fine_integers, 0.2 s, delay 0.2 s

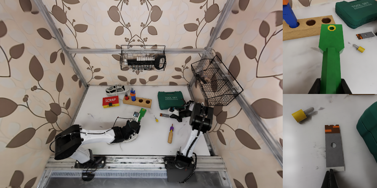R 350 -306 14, 17 67 -72, 97 -24 1, 0. L 254 -16 122, 75 -36 -55, -43 -90 0, 28. Camera -123 -57 912, 63 1 -77, 1 -100 -1
34986,-30600,1409,-20070,-15859,-8175,0,25398,-1621,12169,25307,-5697,13578,2792

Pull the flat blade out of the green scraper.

35385,-28322,5954,-19949,-15827,-8405,0,25380,-1644,12183,25309,-5718,13556,0
